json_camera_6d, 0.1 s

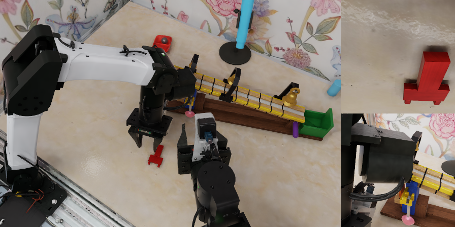R 57 34 603, -10 -75 65, 99 -10 5, 52. L -61 85 739, -12 80 59, 96 25 -15, 42. Camera 714, -1 -55 -83
{"right": {"position": [0.057, 0.034, 0.603], "rotation": [-0.029, -0.655, -0.755, 0.994, -0.097, 0.046], "gripper": 0.052}, "left": {"position": [-0.061, 0.085, 0.739], "rotation": [0.264, -0.548, 0.793, 0.957, 0.251, -0.146], "gripper": 0.042}}

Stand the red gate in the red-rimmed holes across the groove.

{"right": {"position": [0.056, 0.034, 0.603], "rotation": [-0.029, -0.656, -0.754, 0.994, -0.096, 0.046], "gripper": 0.053}, "left": {"position": [-0.033, 0.081, 0.755], "rotation": [0.295, -0.570, 0.767, 0.952, 0.245, -0.184], "gripper": 0.042}}
